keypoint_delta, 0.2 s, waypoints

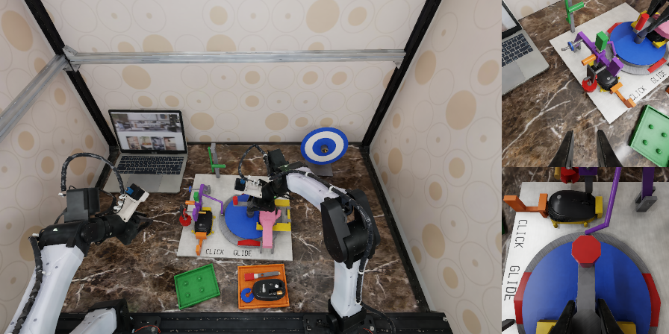R 0 781 489, -60 80 2, 4 1 100, 24. L -306 688 382, 44 71 55, 79 0 -62, 24. Camera 879, 0 76 65, 100 0 0

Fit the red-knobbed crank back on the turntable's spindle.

R500502500499500480501501519 L501499499501502498494501503
